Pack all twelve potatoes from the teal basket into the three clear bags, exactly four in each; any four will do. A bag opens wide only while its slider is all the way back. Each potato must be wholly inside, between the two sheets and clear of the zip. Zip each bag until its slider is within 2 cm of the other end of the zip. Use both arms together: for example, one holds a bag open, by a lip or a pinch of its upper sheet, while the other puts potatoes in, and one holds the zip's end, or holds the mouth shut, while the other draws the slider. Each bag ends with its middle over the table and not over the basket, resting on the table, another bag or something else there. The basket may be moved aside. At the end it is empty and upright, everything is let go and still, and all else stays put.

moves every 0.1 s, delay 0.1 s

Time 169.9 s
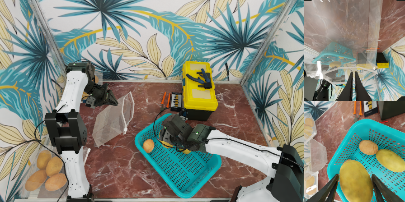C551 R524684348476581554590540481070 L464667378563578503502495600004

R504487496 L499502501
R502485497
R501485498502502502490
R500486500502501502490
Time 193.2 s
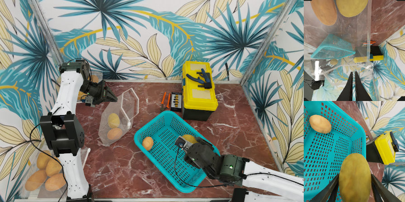C551 R546681336481561577553440560064 L464661378571570510496490599004

R445464536469488527490
R435464534465483531490
R430475525465478530490
R428482519465476529490
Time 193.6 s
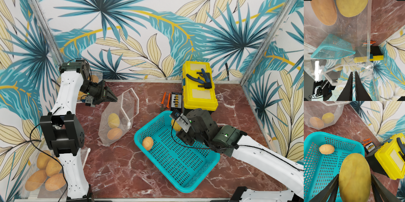C551 R533666353464569562563469571064 L464661378571570510496490599004

R428485518467477529490
R429482520468479530490
R430479522469481530490
R431476523470482530490
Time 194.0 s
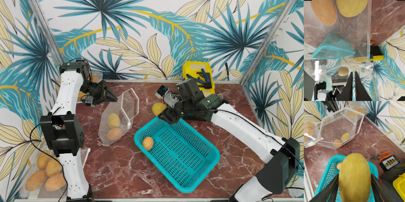C551 R513660367438570536555505584064 L464661378571570510496490599004

R434480521470482530490
R437485518470482529490
R445505506475485521490
R452522497481489514490
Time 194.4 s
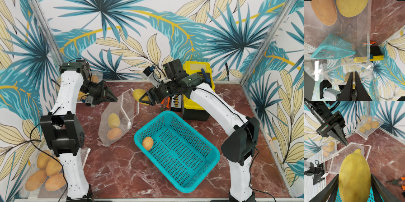C551 R492654381418556515540535585064 L464661378571570509496490599004

R462534491486492508490
R461534493492493507490
R461533496495493507490
R464537499496493506490
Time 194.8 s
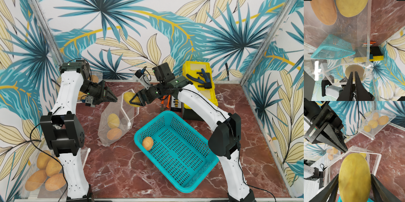C551 R481663382416553508536546581064 L464661378571570509496491599004

R465541503496494505490 L502497499
R463539505498494505490 L503496498
R464535506499495505490 L503496498
R465533509500496505490 L503495497
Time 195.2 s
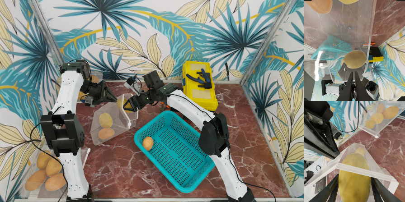C551 R471675383415553504534549581064 L463662379570571510496490599004

R477525508499497504490 L503494496
R488521507498498503490 L503494495
R498519505497499502514 L506493493499501497497
R499517504497499501514 L507493493499501496497
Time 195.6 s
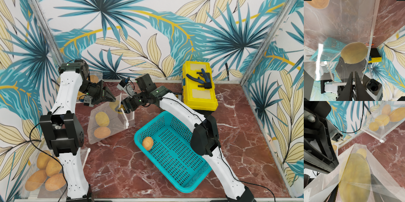C551 R464678383413550503530548583064 L462663380569572512495489599004

R499517504497499501513 L507493493499501496497
R500518505497500501500 L509494492498502497497
R500518507497501501500 L510493491498502497497
R500518507496501501500 L511492491498502496497
